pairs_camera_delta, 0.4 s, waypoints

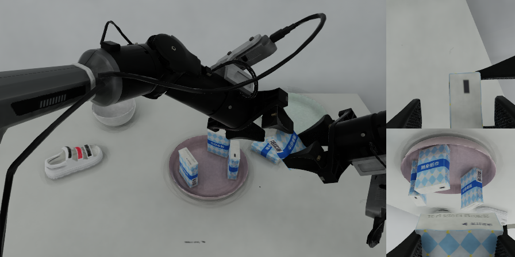R 171 36 458, -60 24 77, -52 61 -60, 47. L 128 3 452, 78 37 49, 60 -25 -76, 54. Camera 527, 0 -71 -70

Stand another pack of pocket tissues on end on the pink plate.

R: position x=+0 y=+0 z=-1 rotation rx=-0.2 ry=+0.2 rz=-0.2 grip=-19 | L: position x=+12 y=+3 z=+3 rotation rx=+0.3 ry=+1.0 rz=+0.2 grip=-1
